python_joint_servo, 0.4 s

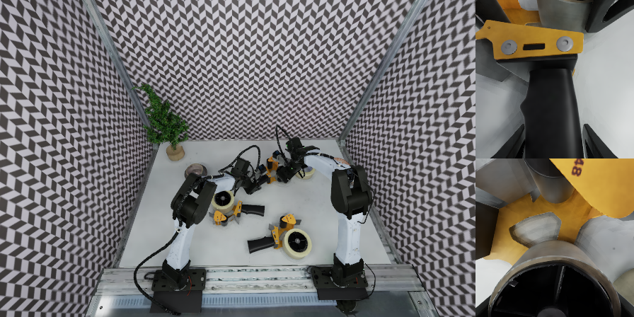R joints 15 122 94 -46 -6 -28, 453 -167 48, 24 18 -96, 68 -73 4, 91. L joints -32 123 77 -5 21 25, 411 -19 26, 31 -61 -73, -89 -45 0, 53. Camera -115 77 881, 63 0 -78, -1 -100 -1
right.servo_j([0.256, 2.129, 1.644, -0.795, -0.111, -0.485])
right.gripper.move(0.091)
left.servo_j([-0.553, 2.138, 1.338, -0.090, 0.361, 0.430])
left.gripper.move(0.053)

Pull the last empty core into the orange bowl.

right.servo_j([0.262, 2.128, 1.661, -0.787, -0.109, -0.490])
right.gripper.move(0.080)
left.gripper.move(0.042)
